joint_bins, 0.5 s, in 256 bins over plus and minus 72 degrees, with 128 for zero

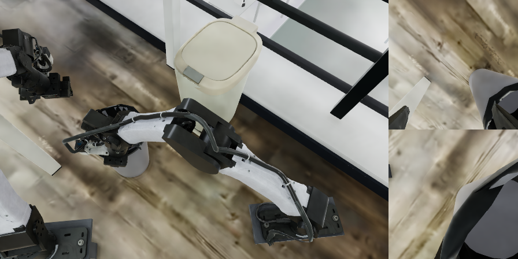R joints 61 155 115 -33 -6 -24, 256 182 250, 4 31 -95, 100 -9 2, 9. L joints 6 118 76 -31 4 5, 435 345 366, 29 -2 -96, 0 -100 3, 92. Camera -73 -14 1080, 44 -7 -89, -9 -100 3

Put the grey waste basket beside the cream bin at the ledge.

127 92 57 162 134 147 0 128 128 128 128 128 128 255
